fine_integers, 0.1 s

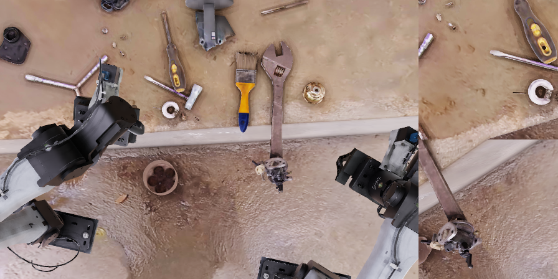R 244 -327 459, 33 25 -91, -22 -92 -33, 92. L 265 166 475, 60 1 -80, 0 -100 -1, 74. Camera 74 -63 1467, 17 4 -99, 21 -98 0
24396,-32660,45934,-27838,3879,-4379,9220,26518,16646,47452,-29716,-13,-9990,7387

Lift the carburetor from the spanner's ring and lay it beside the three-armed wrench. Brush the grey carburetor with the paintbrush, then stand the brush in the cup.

23911,-31994,44954,-26813,4645,-4046,9220,26702,14137,46174,-29141,-989,-10637,7302
